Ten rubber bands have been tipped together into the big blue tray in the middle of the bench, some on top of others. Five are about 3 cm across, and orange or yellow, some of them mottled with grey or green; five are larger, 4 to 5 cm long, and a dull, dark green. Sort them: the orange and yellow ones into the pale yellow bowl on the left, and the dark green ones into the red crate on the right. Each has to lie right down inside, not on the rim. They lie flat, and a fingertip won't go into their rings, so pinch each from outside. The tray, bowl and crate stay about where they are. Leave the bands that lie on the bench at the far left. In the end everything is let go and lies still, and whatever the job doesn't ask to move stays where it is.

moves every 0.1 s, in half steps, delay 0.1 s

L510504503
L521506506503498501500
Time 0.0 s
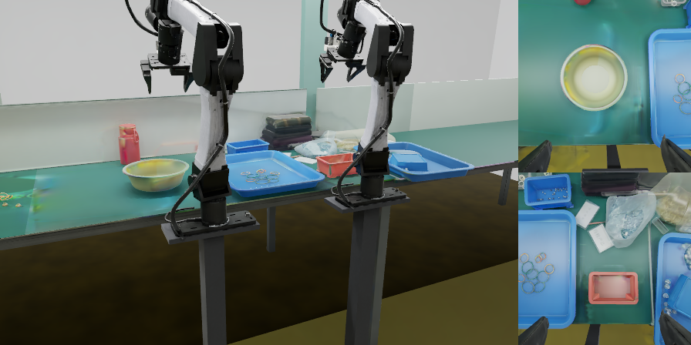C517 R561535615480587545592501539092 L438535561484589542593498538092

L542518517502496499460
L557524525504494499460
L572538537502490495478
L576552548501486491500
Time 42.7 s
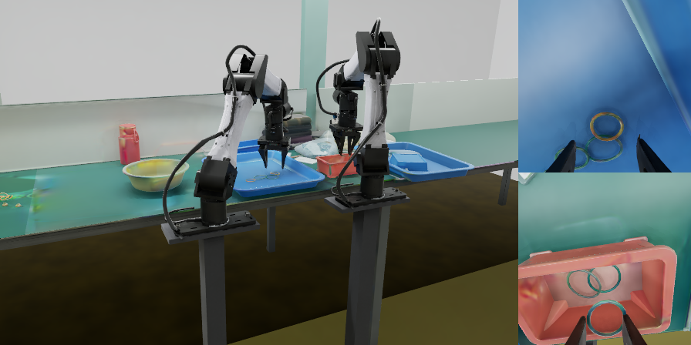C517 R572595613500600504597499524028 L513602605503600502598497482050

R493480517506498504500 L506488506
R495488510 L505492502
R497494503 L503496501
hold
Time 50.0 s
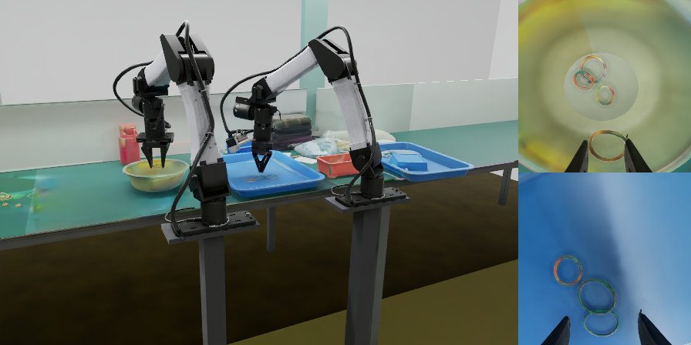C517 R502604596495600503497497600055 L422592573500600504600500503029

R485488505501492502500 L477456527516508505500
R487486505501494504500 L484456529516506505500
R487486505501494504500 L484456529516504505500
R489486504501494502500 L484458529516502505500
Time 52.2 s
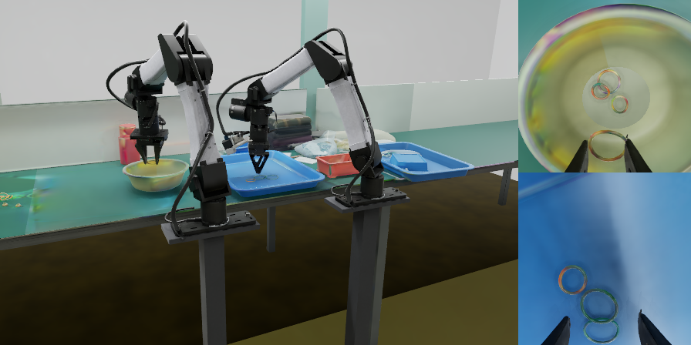C517 R500605595496600502492498600055 L419592576497599514600503500029

R513526494496504493500 L518590477489500491500
R513528494496504493500 L518582477489500491500
R513526494496504493500 L518574477486500490500
R513524494496504493500 L516558480487500492500
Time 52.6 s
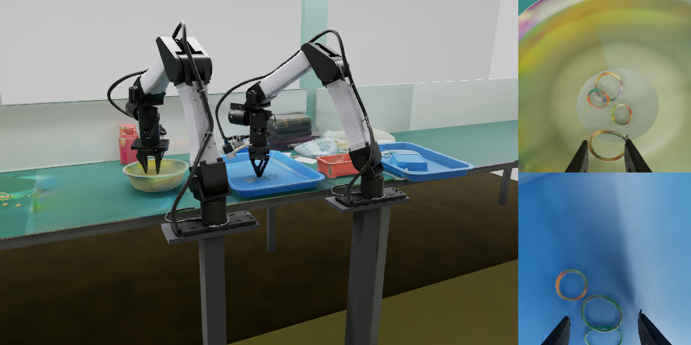C517 R501608595499600500492500600055 L419599575497599514600503500029

R513524494496504493500 L513550483489500491500
R511520494498504494500 L513544483489500493500
R509512497 L511544483489500493500
R508508497 L512544485489500493514
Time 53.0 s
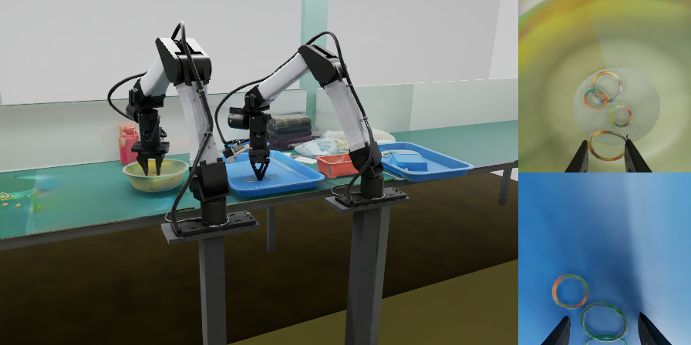C517 R502610595501600499492501600055 L419599575498599513600502500029

R507508496 L511544488489500493513
R508508497499504498495 L509536489491500492507
R508506497499504498495 L506520494494500496500
R509506497499504498491 L503510497
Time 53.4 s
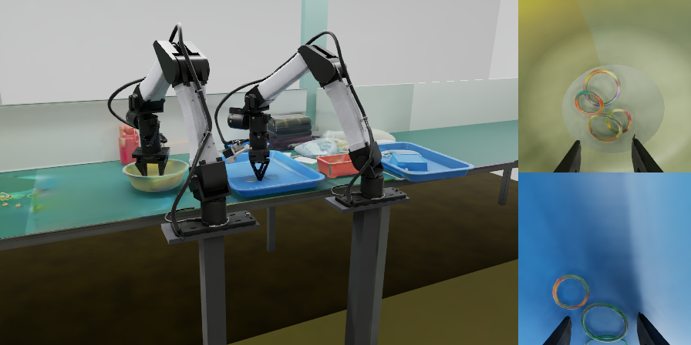C517 R502610595501600499492501600051 L420604574500600510600500500041

R509506495499502498491 L503508497
R508506497500502500491 L503508497
R507504496497500499491 L503508497
R506504494497500499491 L501506497
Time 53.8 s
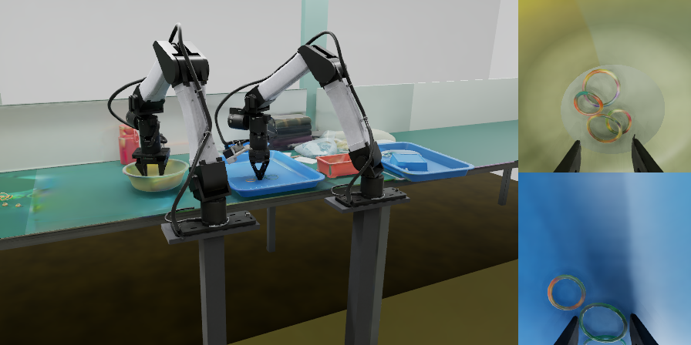C517 R502610595502600501493499600038 L420604574501600509600499500041

R506504494496500499491 L501504497
R506504494496500499495
R506504494496500499495
R506504494496500499495
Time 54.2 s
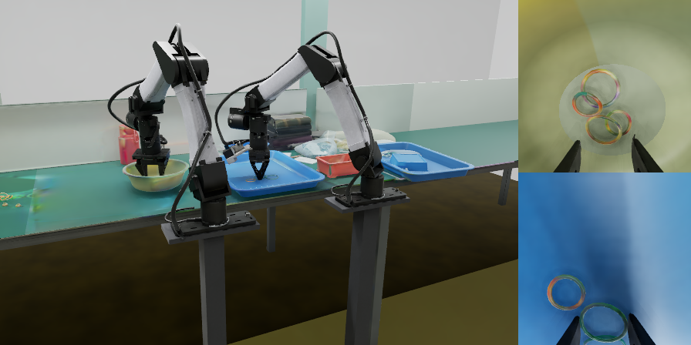C517 R502610595502600501493499600037 L420605574501600509600499500041

R501488496499500504506 L499484503505500502500
R497474499503500508500 L496470506508500506500
R492442503508504516500 L493436511517502513500
R482410508513508527500 L489404517525502519500
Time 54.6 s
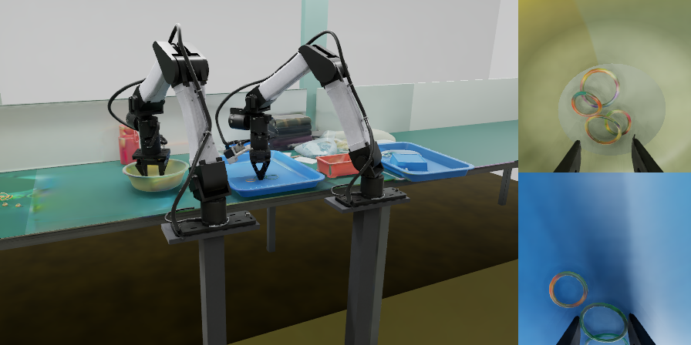C517 R503610594502600501494500600038 L421604573501600509600499500041

R489384518516520535500 L506380523533504523500
R502376525517532538500 L528378526533506523500
R538404529513546532500 L568410527525508512507
R567434536506556525500 L602440533519508506507
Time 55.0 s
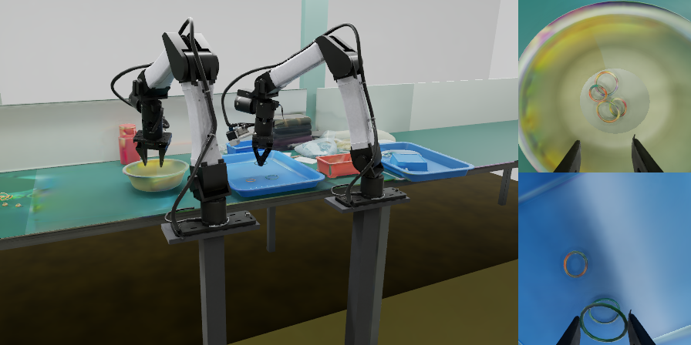C517 R504595596488599510506491599038 L424588577491597524599510497044

R598460540501566516500 L634466533512508498500
R612472542499570515500 L646476533509504495500
R623474545500572513500 L656478536506502494500
R628474547499574511500 L662480534504498492500
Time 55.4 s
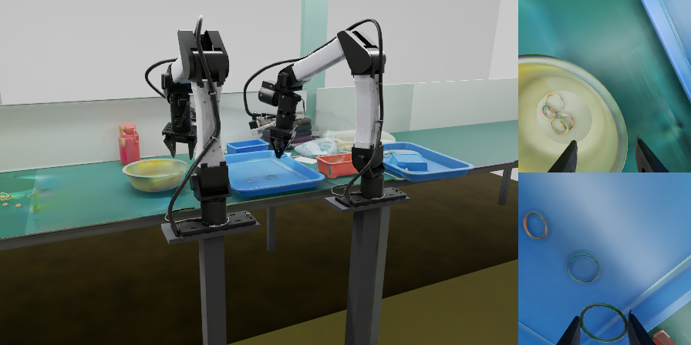C517 R524593601489599513541493591038 L449587583497596526599507487047

R632476546499570509500 L662492529497496491500
R635480543498568505500 L657504527490494491500
R629486536495560504500 L639522529485492494500
R621490533492552503500 L630534534482492498500
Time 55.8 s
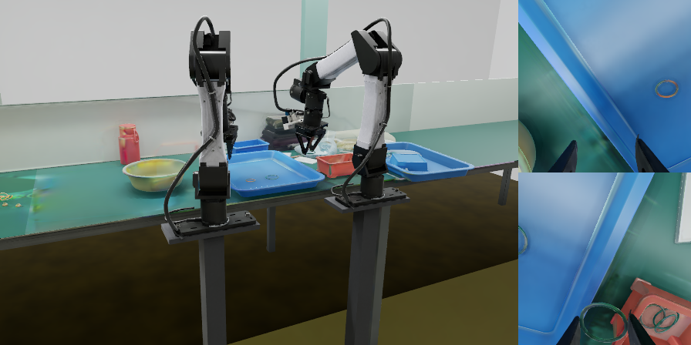C517 R547592608494599513573495568038 L477590586505598519598499480047

R605496528490540501500 L602538527482492502500
R591498524490530501500 L584538524485492505500
R560500522492514503500 L549526519491490505500
R541496522495502504500 L527514518496490506500
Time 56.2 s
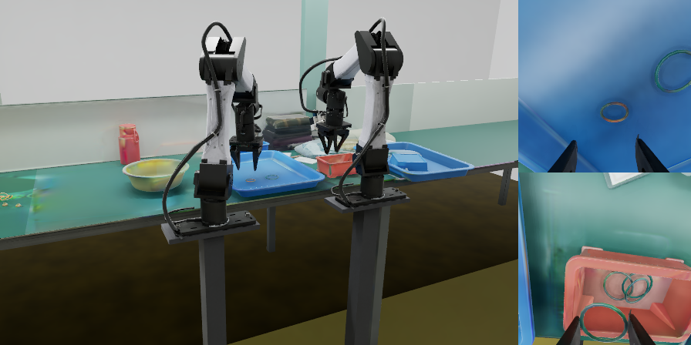C517 R564594610499600506587498550038 L493600587504600504598497479047

R518486521 L510496518502492506500
R505480521504494505500 L505486521506494504500
R498478524508496504500 L505482520508496504500
R498478524508498504500 L504484518507498502500
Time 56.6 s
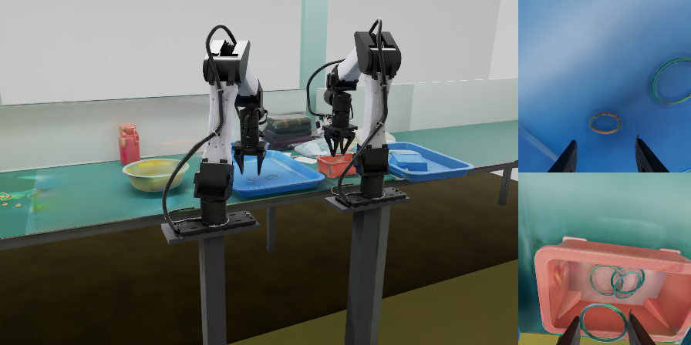C517 R566595610499600503586500550038 L494602588503600503598498483047

R497478522508498504500 L503484516507498502500
R497478522508498504500 L503484516507500502500
R498482518506498504500 L505486513505500502500
R501490510 L503490509
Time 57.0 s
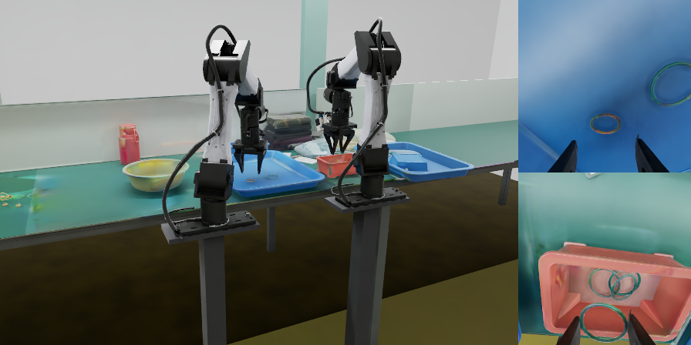C517 R566593612498600505586499551038 L494601589502600504598499483047

R501496504 L500494506
hold
hold
hold
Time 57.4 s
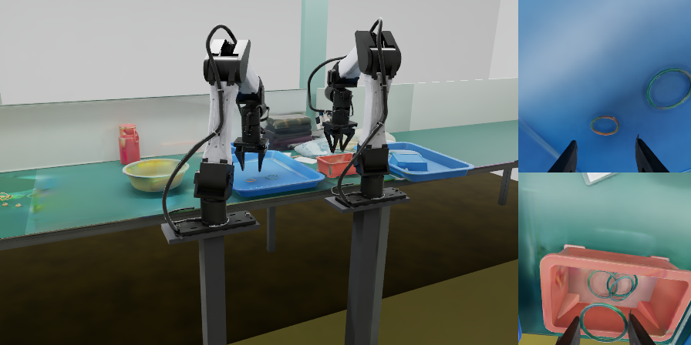C517 R566593613497600506586500551038 L494600590502600505599499483047

R501512497 L497512499498500501500
R502524493500502500500 L497526497494500502500
R504544486496502499500 L495540491488500502500
R505562477493502498500 L494546489486500503500
R506568475490502497500 L496538489490500501500
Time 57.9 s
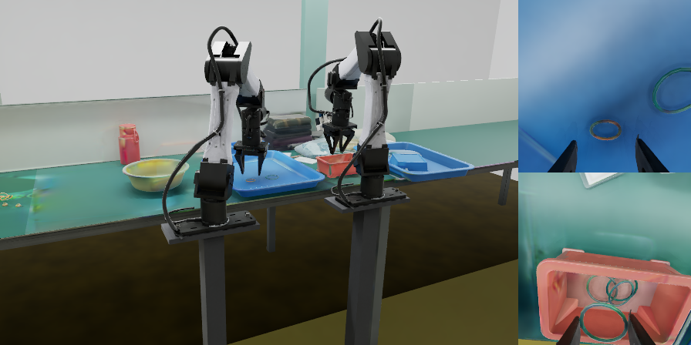C517 R566597613496600507586499551038 L494605589500600500599500483047

R506566475490502497500 L497526492492500503500
R505552477491502499500 L498516494
R504540480493502498500 L499512496
R503526484495502498500 L497508499
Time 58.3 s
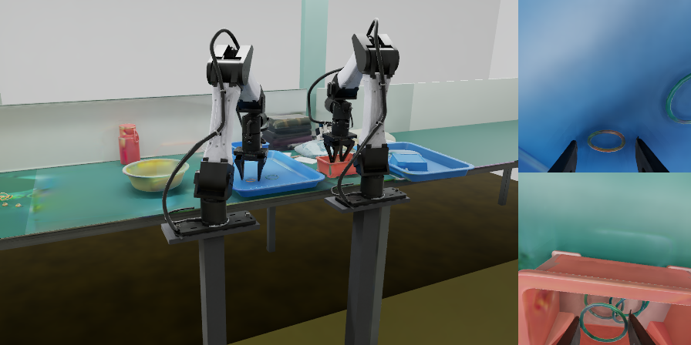C517 R566603612497600504586500551038 L493607588499600497599500483047

R504520486 L499506498
R504518486 L499506498499500498495
R504518486 L499506498499500498495
R503518490496502499514 L499504498499500498491
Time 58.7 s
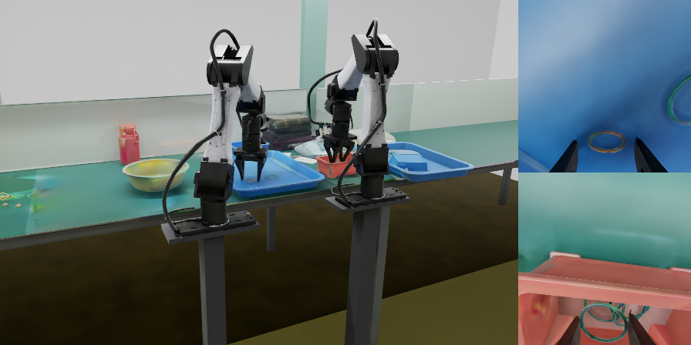C517 R566604612497600504586500551038 L493607588499600497599500483043

R502518495496502499513 L499504498499500498491
R501514496496502499507 L501504497499500498491
R501510496 L501504496500500500491
R501506497 L501504496498500501491
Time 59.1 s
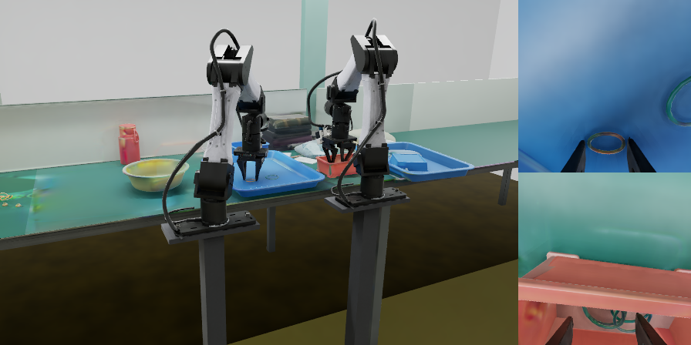C517 R566605611497600502586501551050 L494607589499600498599500483032

R501504497 L498504494498500501491
R501504497 L498504494498500501495
R501504497 L500504494498500501495
R501504497 L500504494498500501495
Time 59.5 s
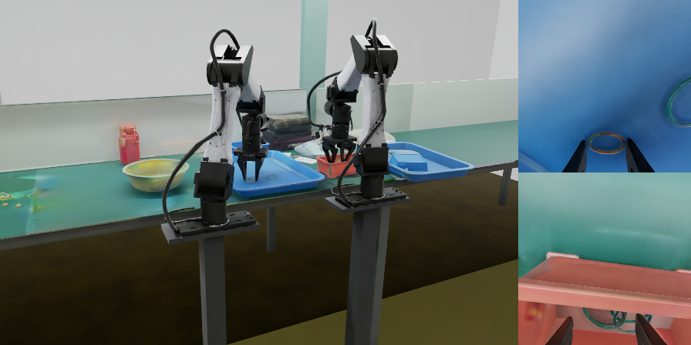C517 R566605611497600503586501551050 L494607589499600498599500483032

R501504497 L498504494498500501506
R501504496 L498504494
R501504496 L498504494
R501504496 L498504494
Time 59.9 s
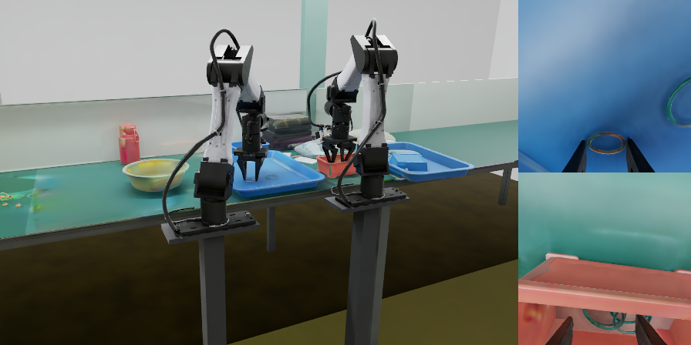C517 R566605611497600503586501551050 L494607589499600498599500483032

L498504494
L500504494
L500504494
L498504494
R498484507506500500500 L499488498504500499500
R498470511513500502500 L501474504508500497500
R496440518527498504500 L501440510520500495500
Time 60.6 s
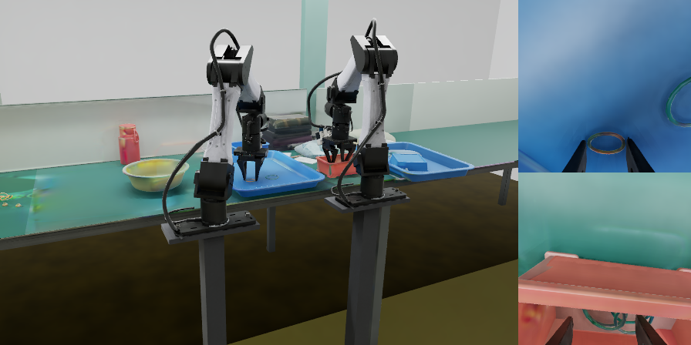C517 R566606611497600503586501550050 L494607589499600498599500483032

R494412525538498506500 L504408518529498492500
R475406519541498509500 L483378525540496493500
R456416507535496511500 L463362527546494493500
R420446487519494513510 L417384516539490497500
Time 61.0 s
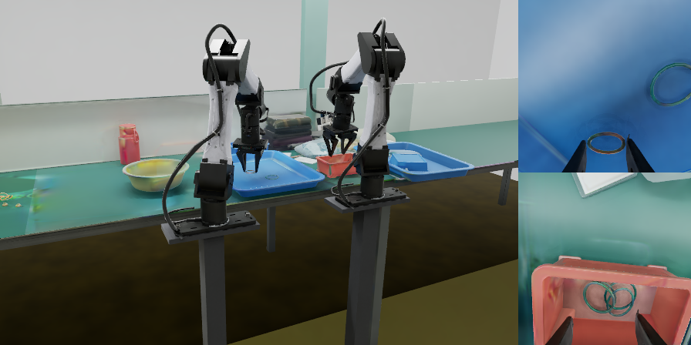C517 R564593614493597522587495550050 L492595589502599512599499485032

R392472474506494513510 L384410506530490502500
R367486463496496514505 L353442495517490507500
R357488460493498515500 L338462490510494509500
R349494461489502512500 L329470487503496509500
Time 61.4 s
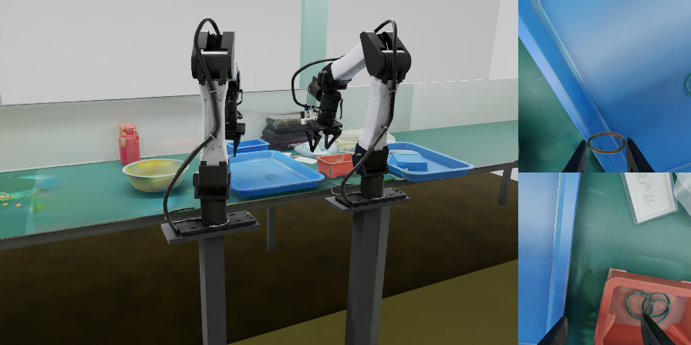C517 R545592608486597521583500556059 L469588589499598521600502497032

R346494464488504508500 L327474481501500508500
R353508466485506501500 L335476487498504505500
R366520465485508494500 L339480498498506501500
R393530471486508490500 L359488508497508499500
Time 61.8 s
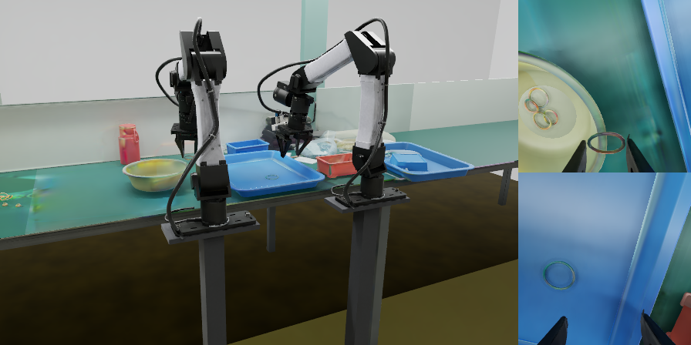C517 R520596601486598510581506558059 L440588583496599514600504505032

R413534475490506489500 L374490507497510497500
R443524488495506491500 L409486512501512497500
R464514493497504492500 L432482517504512499500
R479498501 L463478517506510500500
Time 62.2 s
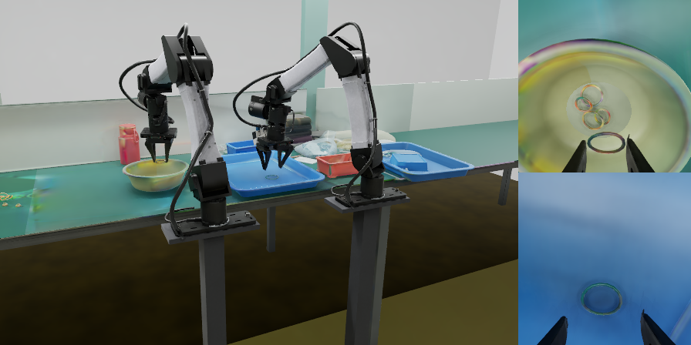C517 R511604597493600502583505556059 L423591582499600508600501504032

R482488504 L479476518509508501500
R485484505506498500500 L489474517509506501500
R484484503506498500500 L489474517509504501500
R489488504506498500500 L489474517509504501500
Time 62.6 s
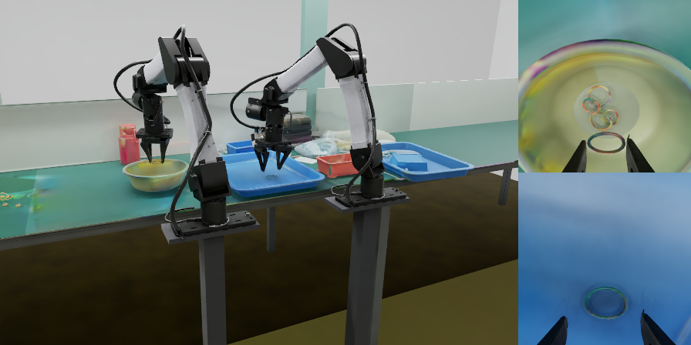C517 R509603597493600502583505555059 L422591582500600508600500501032

R497494503 L488476515507502502500
R501496504 L491480511507502502500
R501496504 L496488506
L499494503
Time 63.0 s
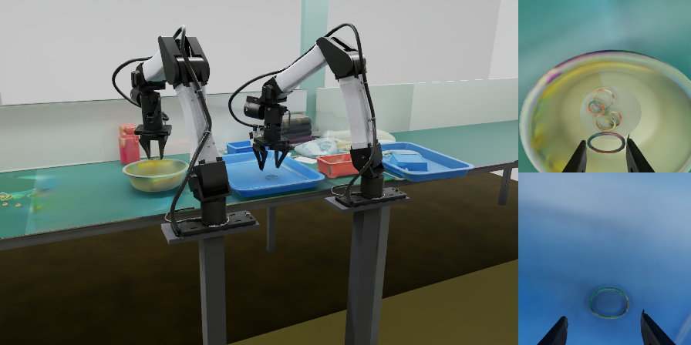C517 R509603597493600504583503555059 L420588584500599511600500500032

L498494501
L498496501
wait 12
R501512497497500497500 L502514493
R504524499494500496500 L504530486498500501500
